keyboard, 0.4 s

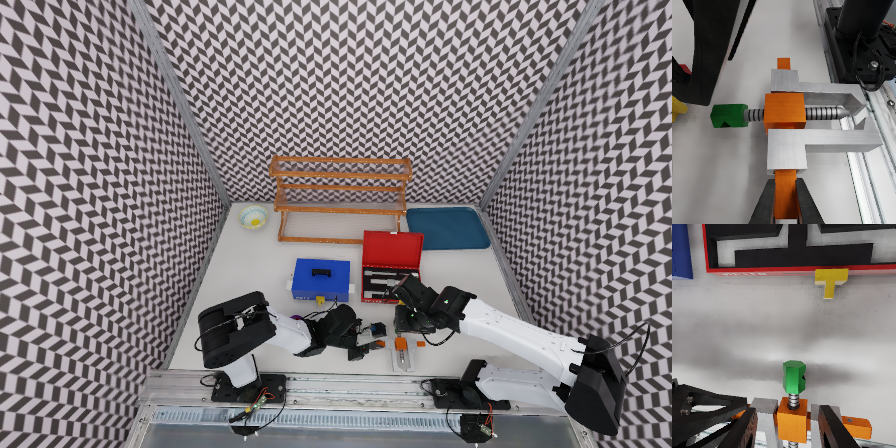R 184 798 292, -19 96 21, 98 20 -2, 44. L 114 849 250, 85 52 0, 0 0 -100, 14. Camera 908, -1 77 64, 100 1 0

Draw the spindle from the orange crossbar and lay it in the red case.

R> a4 f31 k1 l1 z6 L> x13
